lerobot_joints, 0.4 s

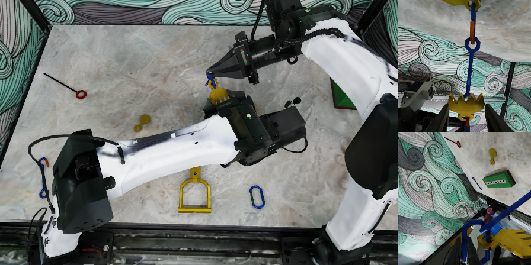R joints 17 113 100 -58 -68 55, 363 -34 238, -14 92 -36, -51 -38 -77, 6. L joints -66 125 110 -63 -64 90, 320 -50 194, 86 27 -43, -38 90 -21, 43. Camera -2 -18 698, 42 3 -91, 2 -100 -2
{"right_j1.pos": 16.8, "right_j2.pos": 113.1, "right_j3.pos": 100.4, "right_j4.pos": -57.6, "right_j5.pos": -67.6, "right_j6.pos": 55.1, "right_grip.pos": 6, "left_j1.pos": -66.2, "left_j2.pos": 125.2, "left_j3.pos": 110.1, "left_j4.pos": -63.2, "left_j5.pos": -64.2, "left_j6.pos": 89.9, "left_grip.pos": 47}

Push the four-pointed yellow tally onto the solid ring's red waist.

{"right_j1.pos": 16.5, "right_j2.pos": 111.2, "right_j3.pos": 99.9, "right_j4.pos": -58.3, "right_j5.pos": -65.3, "right_j6.pos": 55.3, "right_grip.pos": 0, "left_j1.pos": -66.1, "left_j2.pos": 125.0, "left_j3.pos": 109.8, "left_j4.pos": -62.3, "left_j5.pos": -63.8, "left_j6.pos": 90.3, "left_grip.pos": 2}
